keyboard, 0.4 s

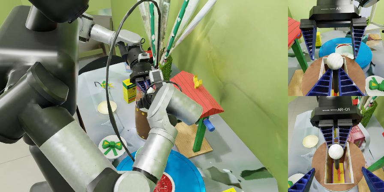R 35 607 665, -22 57 79, 96 0 27, 92. L 22 612 699, 26 19 -95, -96 1 -27, 13. Camera 851, 0 67 75, 100 0 0

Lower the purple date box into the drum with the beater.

L> f4 x13
